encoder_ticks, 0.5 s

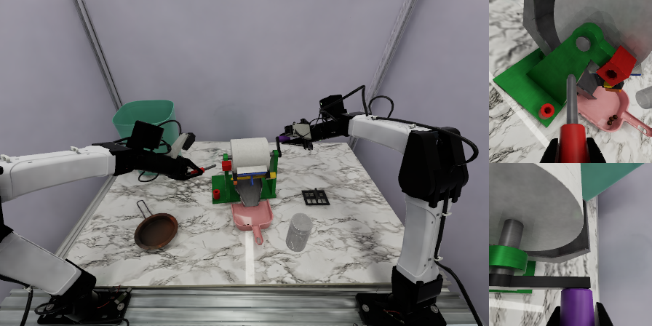R joints 16 115 98 -26 -47 -81, 472 -145 213, 30 83 -47, 76 9 65, 23. L joints -25 84 58 -16 30 -5, 329 154 178, 38 -72 -58, -65 -66 38, 20. Camera -176 7 636, 77 -1 -64, 0 -100 1
2228,3356,3160,1748,1518,1122,23,1763,3002,2705,1861,2389,1991,20

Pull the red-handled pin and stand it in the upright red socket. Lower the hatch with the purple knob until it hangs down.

2231,3280,3108,1692,1519,1134,18,1742,3152,2937,1612,2393,1528,0
